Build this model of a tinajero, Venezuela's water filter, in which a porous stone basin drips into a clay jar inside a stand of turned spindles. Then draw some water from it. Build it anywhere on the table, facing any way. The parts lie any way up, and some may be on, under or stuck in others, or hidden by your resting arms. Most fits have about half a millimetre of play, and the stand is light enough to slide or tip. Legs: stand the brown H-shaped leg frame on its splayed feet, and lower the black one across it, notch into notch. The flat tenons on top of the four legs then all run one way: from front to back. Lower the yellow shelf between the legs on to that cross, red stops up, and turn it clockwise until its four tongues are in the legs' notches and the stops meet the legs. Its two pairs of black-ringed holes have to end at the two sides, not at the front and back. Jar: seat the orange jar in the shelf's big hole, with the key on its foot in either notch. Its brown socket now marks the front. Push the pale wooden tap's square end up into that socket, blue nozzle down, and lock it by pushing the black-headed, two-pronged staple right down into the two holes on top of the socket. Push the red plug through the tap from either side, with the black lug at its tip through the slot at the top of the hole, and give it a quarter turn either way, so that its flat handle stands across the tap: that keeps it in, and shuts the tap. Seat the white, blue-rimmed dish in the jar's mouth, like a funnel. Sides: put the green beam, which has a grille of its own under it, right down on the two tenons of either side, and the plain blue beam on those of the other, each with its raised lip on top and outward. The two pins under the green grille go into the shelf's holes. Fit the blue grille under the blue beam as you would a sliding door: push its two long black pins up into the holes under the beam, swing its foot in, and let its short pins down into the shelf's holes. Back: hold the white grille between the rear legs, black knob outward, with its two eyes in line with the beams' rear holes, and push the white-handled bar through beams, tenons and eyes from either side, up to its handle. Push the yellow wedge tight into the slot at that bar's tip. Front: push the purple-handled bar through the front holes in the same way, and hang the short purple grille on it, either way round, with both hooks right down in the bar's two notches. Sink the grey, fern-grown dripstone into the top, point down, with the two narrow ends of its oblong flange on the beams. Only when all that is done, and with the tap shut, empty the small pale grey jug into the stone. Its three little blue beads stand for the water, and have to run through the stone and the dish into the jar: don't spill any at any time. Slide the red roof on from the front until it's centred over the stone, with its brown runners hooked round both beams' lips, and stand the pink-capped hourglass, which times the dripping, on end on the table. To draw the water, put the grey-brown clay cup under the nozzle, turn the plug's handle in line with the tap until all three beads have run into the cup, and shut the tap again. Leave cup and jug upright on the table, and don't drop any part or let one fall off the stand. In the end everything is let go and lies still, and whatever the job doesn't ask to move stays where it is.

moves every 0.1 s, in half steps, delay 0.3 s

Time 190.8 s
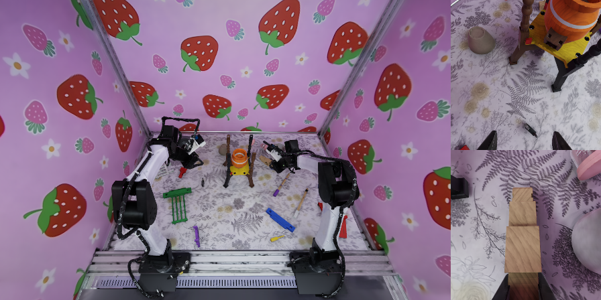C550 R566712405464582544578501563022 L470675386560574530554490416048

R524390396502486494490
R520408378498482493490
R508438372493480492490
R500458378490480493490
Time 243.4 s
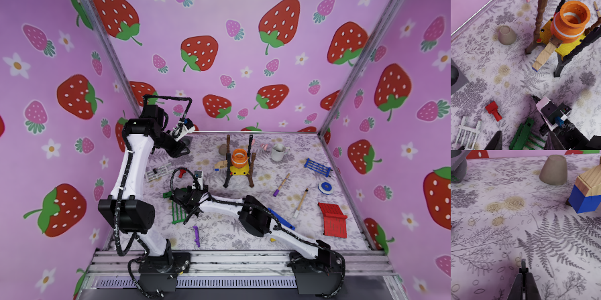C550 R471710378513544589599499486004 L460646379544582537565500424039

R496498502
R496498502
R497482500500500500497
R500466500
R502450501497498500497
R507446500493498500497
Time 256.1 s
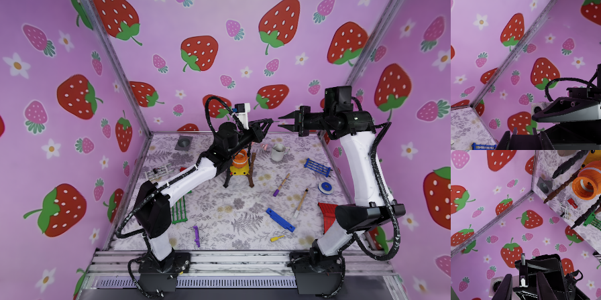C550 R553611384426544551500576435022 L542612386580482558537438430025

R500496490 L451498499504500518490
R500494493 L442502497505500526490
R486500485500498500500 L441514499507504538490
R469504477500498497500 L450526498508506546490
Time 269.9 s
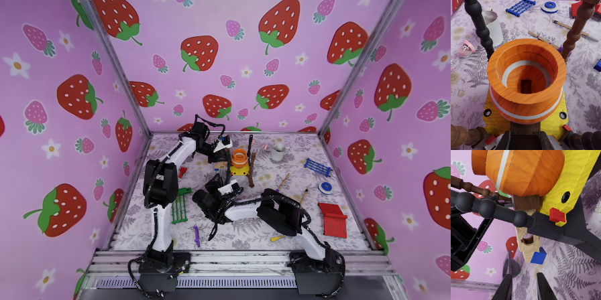C550 R493690375514514598536592482022 L505680393581558504504500400025

L506514502
L504508501
L502506501
hold
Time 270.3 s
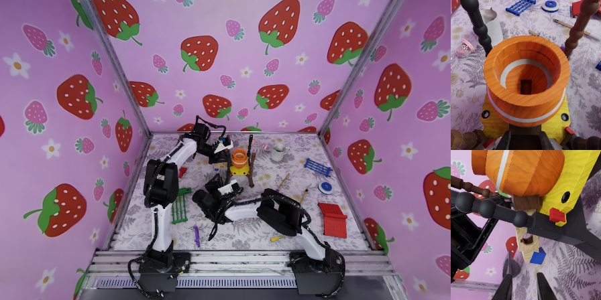C550 R493690375514514598536592482022 L506682393581558504504500400025

hold
L500502500
L501502498
L501502498500500500519
L500502500500500500519
L501502498500500500518
L497500500
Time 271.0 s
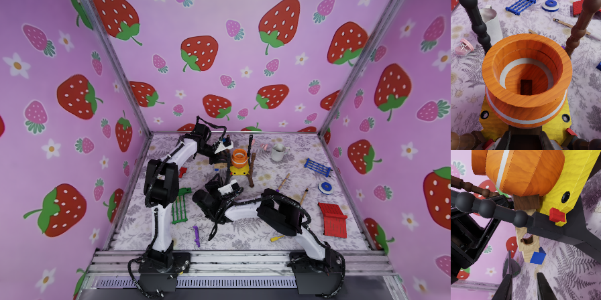C550 R493690375514514598536592482022 L506683393581558504505500400026

L494500501
L494500501
L494500501
L496500499
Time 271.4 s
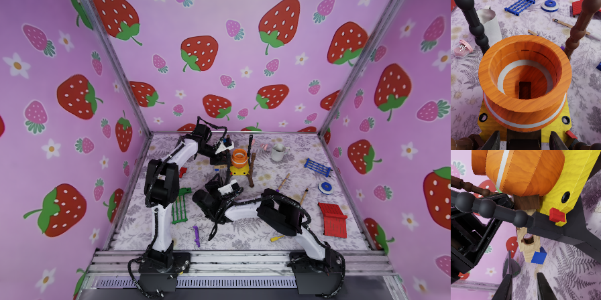C550 R493690375514514598536592482022 L507683393581558503504500400043

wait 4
L486488499
L470480500
L456466500
L448450504
L440448501503494502505
L438452494498488506505
L430468481493478512500
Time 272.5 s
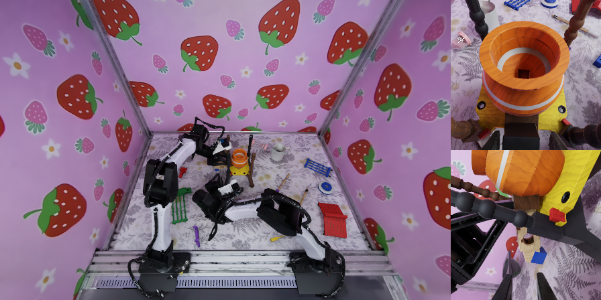C550 R493690375514514598536592482022 L501683393580560503506497400043

L423476473491470518500
L420488471489464522500
L419498478489460524500
L422510485488456526500
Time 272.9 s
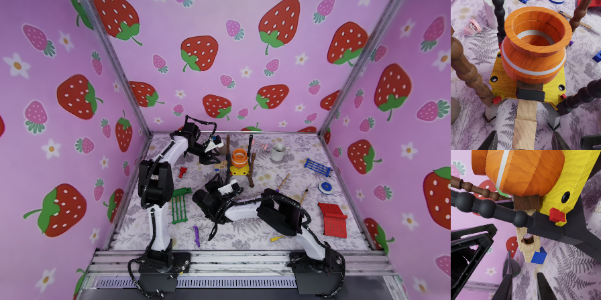C550 R493690375514514598536592482022 L490681392577564507515492402048

L421516489488454526500
L422516495491454526500
L420514501491452526500
L420514504494452525500
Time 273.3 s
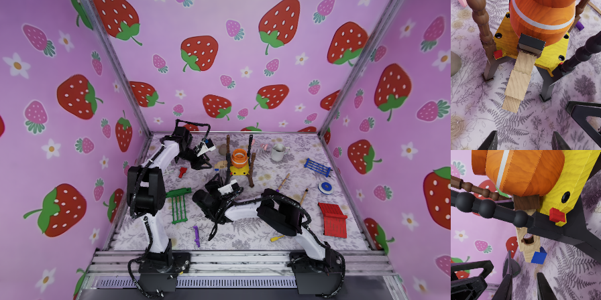C550 R493690375514514598536592482022 L479685386566574513535484408048

L422516505494452525500
L421516506494452525500
L421516509494450525500
L420516511495450526500
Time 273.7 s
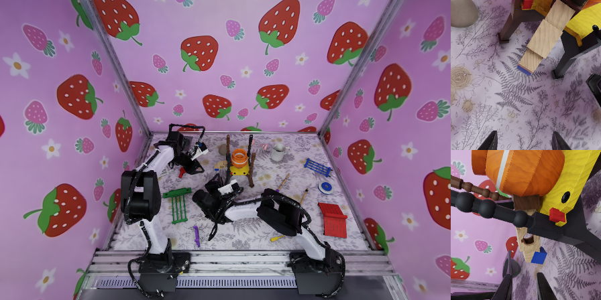C550 R493690375514514598536592482022 L468691384553583518557481420048

L420516511497450525500
L419514515498450526500
L417514518498450526500
L420512521498452526500
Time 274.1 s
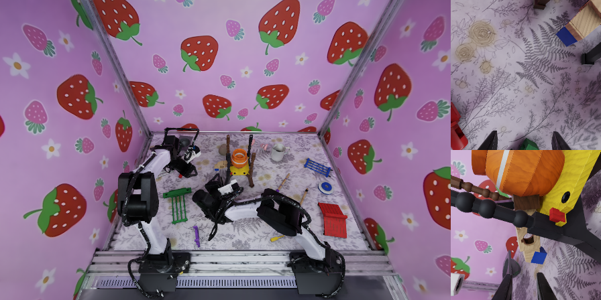C550 R493690375514514598536592482022 L457698383538590521575483437048

L429514519499456524500
L440514518500462520500
L449518515500468517500
L457518515499472514500
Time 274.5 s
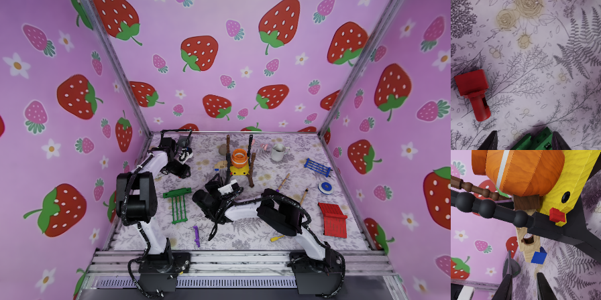C550 R493690375514514598536592482022 L447701384523594524589490456048

L461518513499476514500
L466516512499480512500
L472512511500486510500
L476512512501488508500
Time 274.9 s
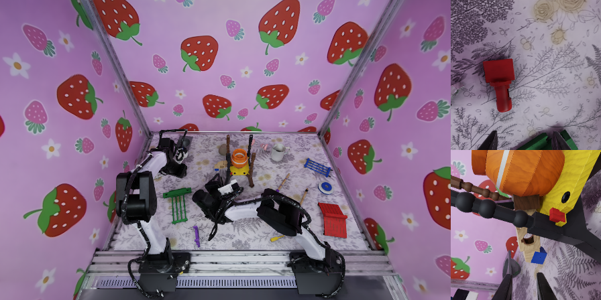C550 R493690375514514598536592482022 L442704385514596525595494468048

L479514512501488508500
L481516513503488510500
L483514510501490508500
L486510509501492508500
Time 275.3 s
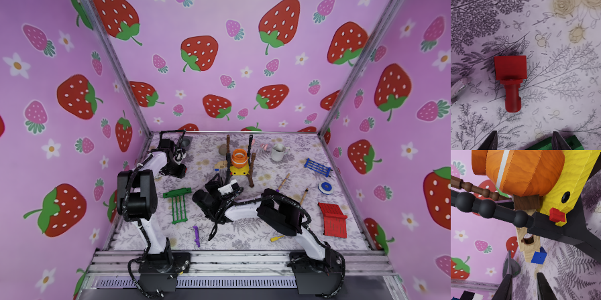C550 R493690375514514598536592482022 L440706385510596525596496473048

L488504509502494507500
L490502510502496507500
L491500508504496505500
L491500508504498505500
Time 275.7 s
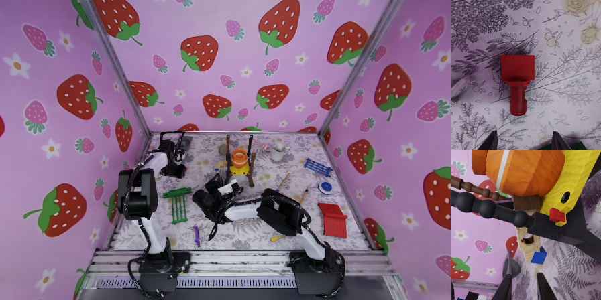C550 R493690375514514598536592482022 L439708385508597524597498476048

L492500507
L495500504
hold
hold
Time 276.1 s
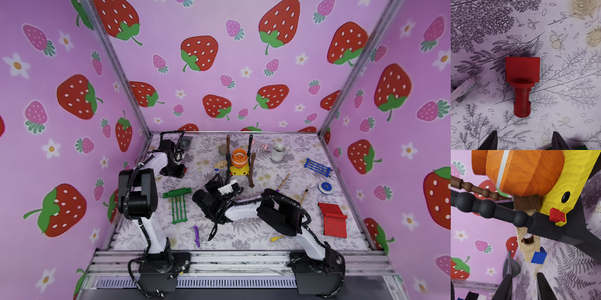C550 R493690375514514598536592482022 L438708386506597525597500477048

hold
hold
L502514504
L501526508
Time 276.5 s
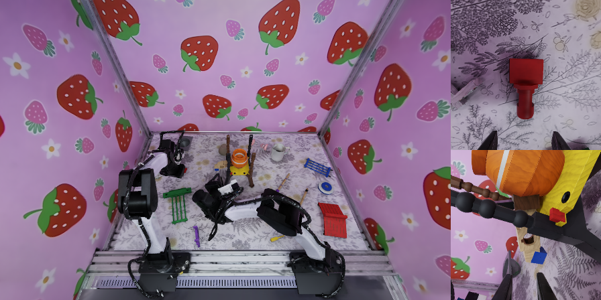C550 R493690375514514598536592482022 L437708387505596526597501478048

L502536511
L502534511
L502526511
L502514511
L502512511
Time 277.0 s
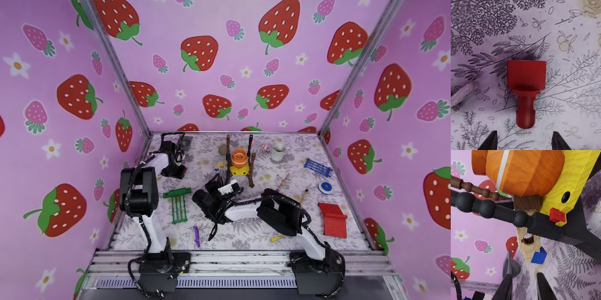C550 R493690375514514598536592482022 L437713387505597524597500478048

L501514508
L502518507
L501518506
L502514507
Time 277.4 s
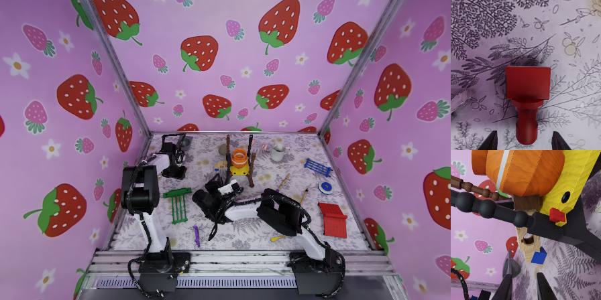C550 R493690375514514598536592482022 L437715389505596526597501478048

L502508504
L502504504
hold
hold
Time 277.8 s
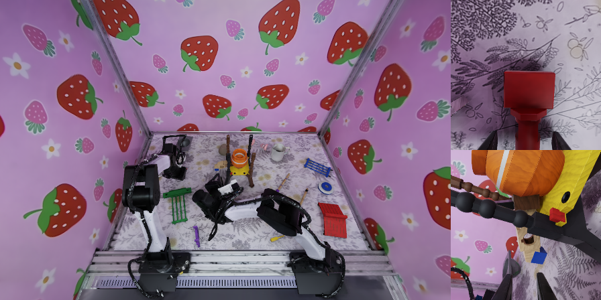C550 R493690375514514598536592482022 L437718389505597526597501478048

L502502501500500500460
L502502501500500500460
L503502500500500500471
L503502500500500500482
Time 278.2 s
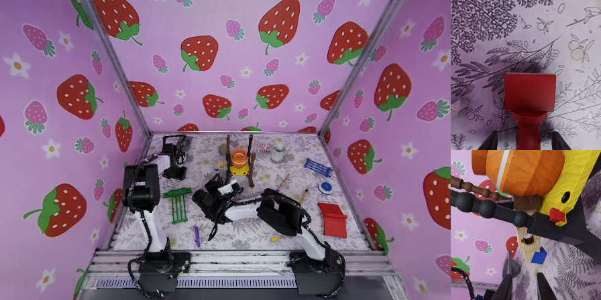C550 R493690375514514598536592482022 L437718389505596526598501478029

L503502500500500500482
L501500498498500499482
hold
hold
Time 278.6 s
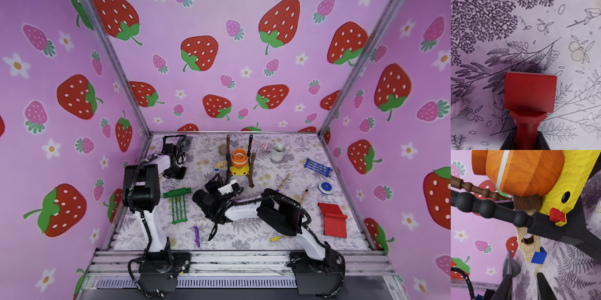C550 R493690375514514598536592482022 L437718390505596526598501478019

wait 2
R497492483498500496500
R495484466496498492500
R509460457495500484500
R521436448494502481500
R524442461497504483500
R540440472497506480500
R551448481495506474500
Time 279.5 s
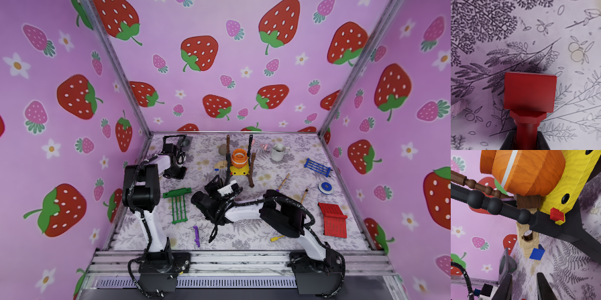C550 R493686370513516598542589480022 L437718390505596526598501478019

R560444479492506467500
R569436484493506465500
R573434489492506464500
R575436496490508463500
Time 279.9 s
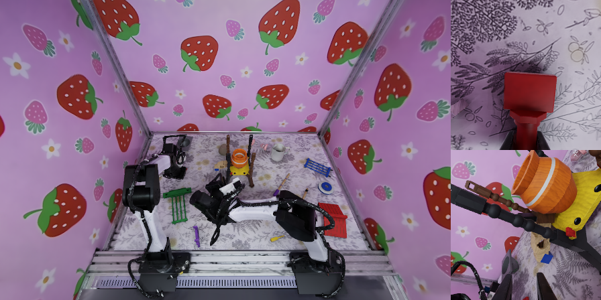C550 R498676367515518597549584477022 L438718390505596526598501478019

R558460498490506466500
R564462505489506464500
R570460507487504461500
R577450507484504458500
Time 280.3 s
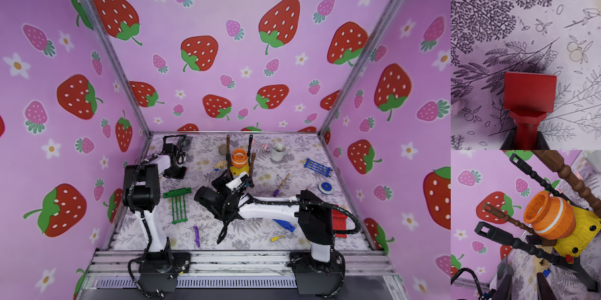C550 R506664365518520596557577473022 L438718389505596526598500478019

R581444508481502459500
R580448509476502458500
R574460507475500459500
R574468507471498459500
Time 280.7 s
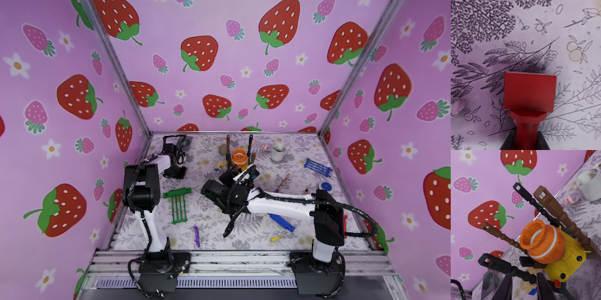C550 R516656366524522595567566468022 L438718389505596526598500478019

R578472508469498457500
R568478505471496461500
R572476506468496462500
R575478506466494462500
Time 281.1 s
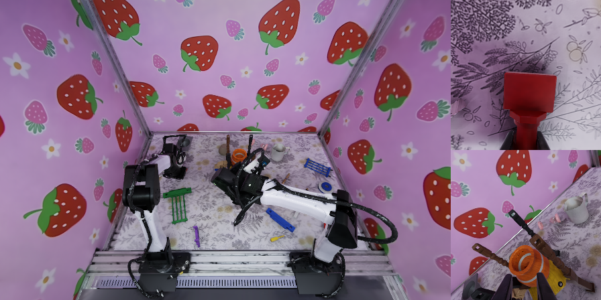C550 R528648368528528592576551461022 L438718389506596526598500478019

R561484505469494467500
R568486503467492468500
R572488501462490464500
R557494500467492471500
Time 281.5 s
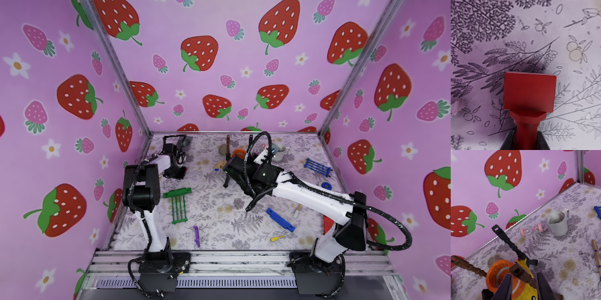C550 R539643370532536588583534455022 L438718389506596526598500478019

R563494499464490471500
R565496496460486470500
R578500495453484470500
R585498493451482472500
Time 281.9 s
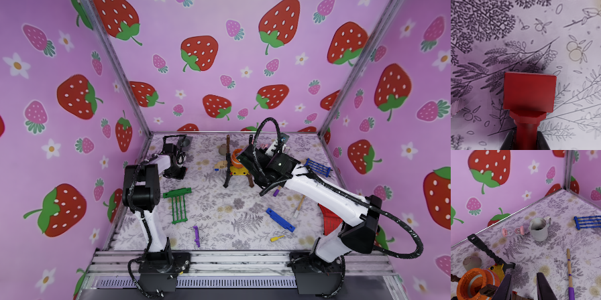C550 R549640371535544583587518454022 L438718389506596526598500478019

R578504488449476475500
R571512485447470478500
R565520483447466481500
R559524481446464485500
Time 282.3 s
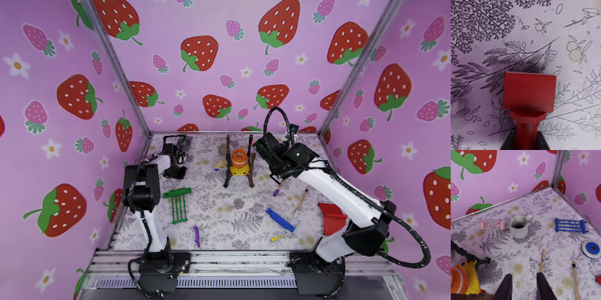C550 R563637372537556574590498457022 L438718389506596526598500478019

R550530480448458489500
R545532479451456496500
R539538477454452501500
R535542476458448506500
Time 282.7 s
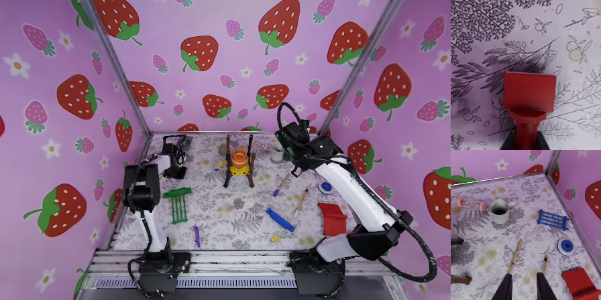C550 R576639370533570563594483471022 L438718389506596526598500478019

R527556477463446513500
R522570477467442518500
R516584482473444523500
R509586492485448527500
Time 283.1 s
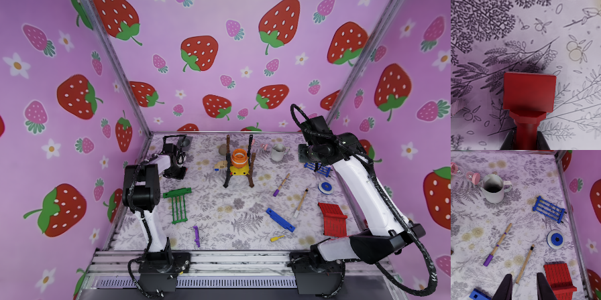C550 R586643366521582554598481491022 L438718389506596526598500478019

R498572499494454525500
R496570505501462523500
R497568510506468522500
R496554512505476516500
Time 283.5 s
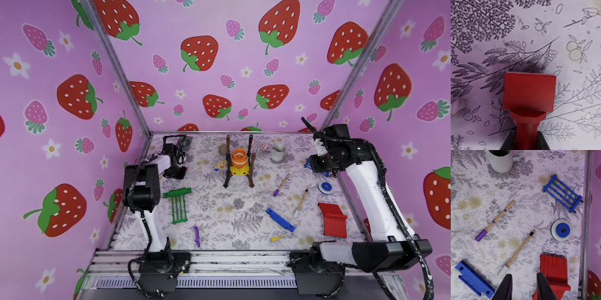C550 R594656361504590543599490512022 L438718389506596526598500478019

R498544516505482514500
R497536520507486510500
R493516517508488509500 L500484500
R482490511508488506500 L499468502
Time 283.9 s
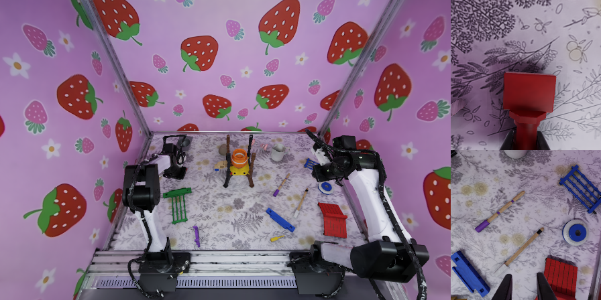C550 R596665360493590543597497522022 L438718389506597526598500478019

R471460519515480503500 L505448504503502502490
R465446524519476501500 L510428507508504503490
R470458520514478501500 L508436509509504502490
R476478512508486503500 L507444510512504501490
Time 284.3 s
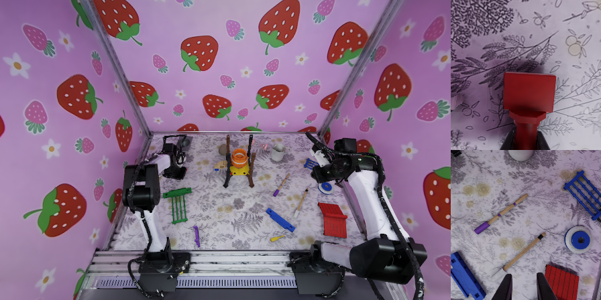C550 R596666361490589545596497526022 L438717388506597522598499478019

R484494505502492504500 L503454512512502501490
R486498505501494506500 L503464512512502501490
R486498505501496506500 L504464515512502501490
R486498505500496507500 L503462517514502501490
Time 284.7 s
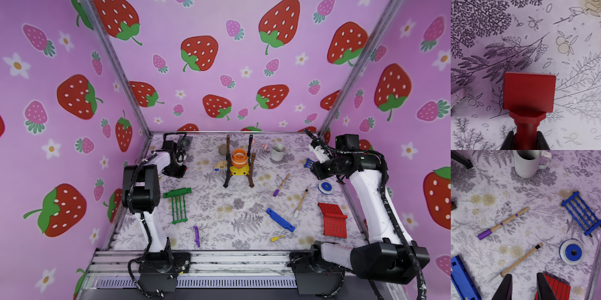C550 R594661364488586550594493533022 L438713387505598521597500477019

R489498504499496504500 L503466517514502501490
R492498504 L501474516510502500490
R495502504 L502490511507502500490
R499506502 L500502507
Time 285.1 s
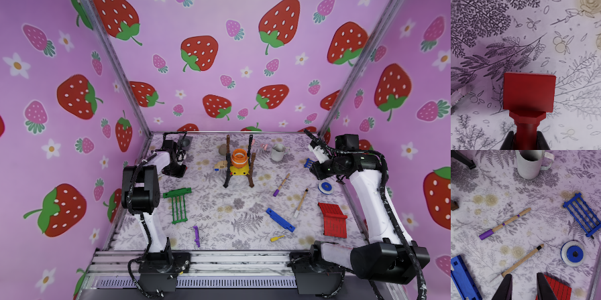C550 R593661364486585550594495535022 L439710388505597524597500477019

R500508500 L502506501
R502506501 L501506498
L500508497
L501508496
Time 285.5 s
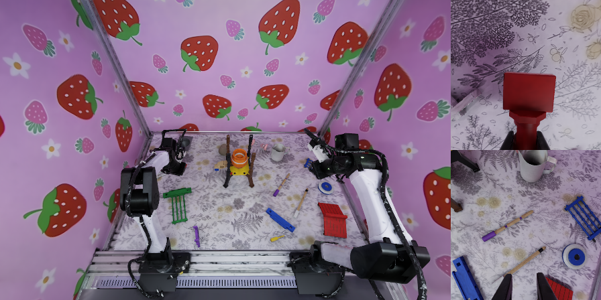C550 R592661364485585550593495536022 L439708390505596527597501476019

L499508494
L500508493
L500508493
L499506494
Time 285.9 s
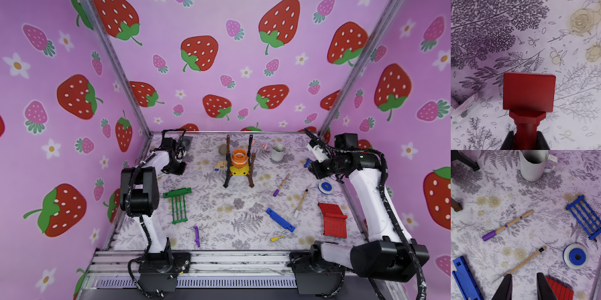C550 R592661364485585550593496536022 L439708390505596528597502476019

hold
hold
hold
R488484509508490499500 L520478497502510501490
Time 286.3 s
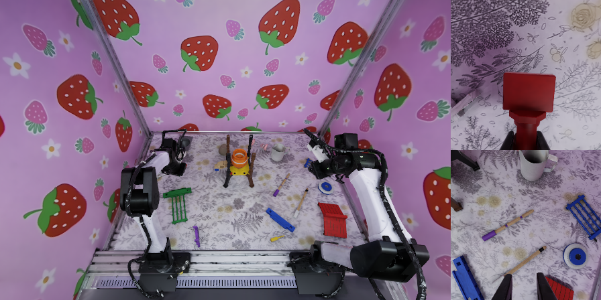C550 R592661364485585550593496536022 L439709389505596527597501476019

R477470518515480496500 L540456497503520502490
R474466518516478495500 L542450496505522504490
R468464523521474495500 L549432494508526503490
R467466528524472495500 L549420491509528504490
R467468528524470495500 L550422490509530504490
R463464530525468496500 L553420482509534504490
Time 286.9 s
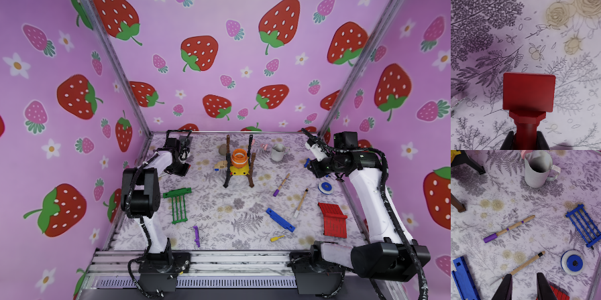C550 R589657366483583553590492543022 L445705388507596527594503466019

R461462533528466496500 L553422475509534504490
R462466532525468496500 L547428473508532503490
R457466531528468496500 L548426468508534503490
R457466531528468496500 L549426464508536503490
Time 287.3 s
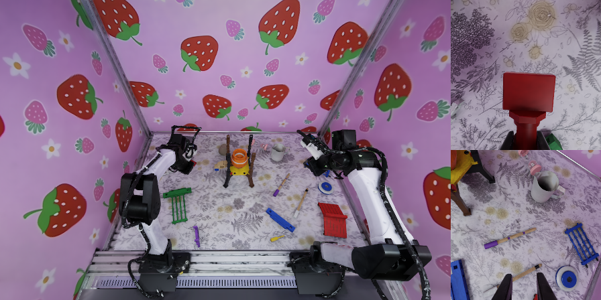C550 R584654369477579557582485555022 L454695386510595530587506451019

R459468529528470496500 L547432463506534502490
R457468528528468496500 L548432456504536501490
R455470527530466497500 L547432450504536501490
R457472525527468497500 L541438451504534501490
